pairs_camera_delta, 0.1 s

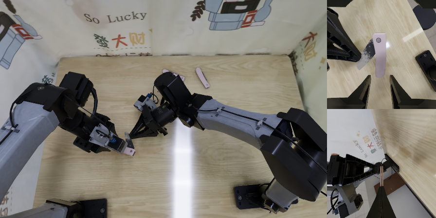R -91 78 581, -83 55 10, 43 51 74, 1. L -158 100 579, 42 50 76, -44 84 -32, 43. Camera 705, 0 -30 -95

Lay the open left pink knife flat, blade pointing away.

R: rotation rx=+0.1 ry=-0.1 rz=+0.0 grip=-1 | L: position x=+5 y=+4 z=+3 rotation rx=-0.7 ry=-0.2 rz=+0.1 grip=+1
